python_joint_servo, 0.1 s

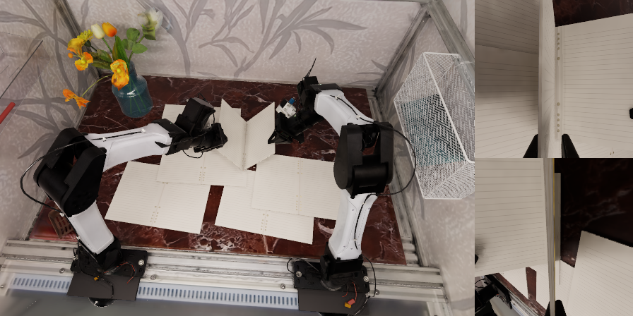R joints 10 117 93 -62 -37 11, 378 -131 112, -4 61 -79, -1 -79 -61, 2. L joints -35 100 64 -11 6 -47, 367 24 115, 49 -47 -73, 0 -84 55, 18. Camera -162 -43 860, 53 2 -85, 6 -100 2
right.servo_j([0.180, 2.037, 1.620, -1.085, -0.642, 0.190])
right.gripper.move(0.002)
left.servo_j([-0.604, 1.745, 1.121, -0.198, 0.101, -0.812])
left.gripper.move(0.018)

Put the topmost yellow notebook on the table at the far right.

right.servo_j([0.178, 2.041, 1.624, -1.086, -0.644, 0.175])
right.gripper.move(0.000)
left.servo_j([-0.627, 1.760, 1.167, -0.224, 0.088, -0.836])
left.gripper.move(0.030)
